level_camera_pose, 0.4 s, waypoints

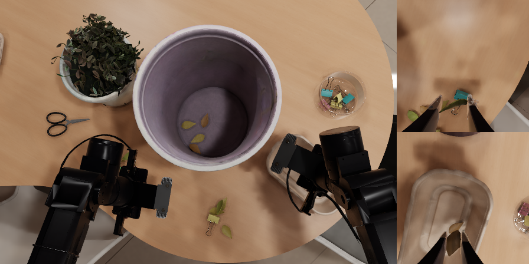R 169 775 33, -16 97 20, 45 -11 89, 18. L -187 791 -23, 25 97 -7, -16 -3 -99, 30. Camera 857, -8 99 14, 100 8 0
R542694258484597520545489589018 L453698244525597493484497401030

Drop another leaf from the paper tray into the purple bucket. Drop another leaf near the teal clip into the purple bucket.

R540672258466588534553489584000 L449675235543590509504509400000
